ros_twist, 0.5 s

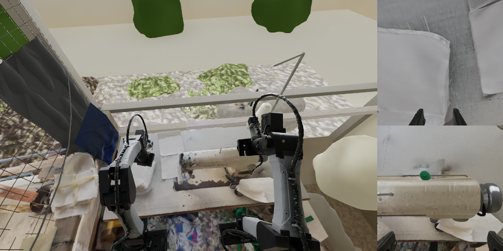R 274 -270 323, 48 0 -88, 0 -100 0, 93. L 356 229 78, -1 -1 -100, -22 -97 1, 31. Camera -49 1 902, 63 -3 -78, -8 -100 -3

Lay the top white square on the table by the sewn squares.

right_twist: {linear: {x: 0.000, y: 0.000, z: 0.000}, angular: {x: 0.00, y: 0.00, z: 0.00}}
right_gripper: {position: 0.093}
left_twist: {linear: {x: -0.001, y: 0.001, z: -0.005}, angular: {x: 0.00, y: 0.00, z: 0.00}}
left_gripper: {position: 0.030}
